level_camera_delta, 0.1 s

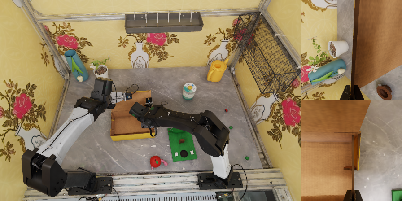R -9 846 424, 2 90 44, 99 -7 9, 2. L -217 692 492, -7 68 73, 6 73 -68, 3. Camera 919, -1 84 55, 100 2 0

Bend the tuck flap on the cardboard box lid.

R492503489496498504498 L499512505524501504497
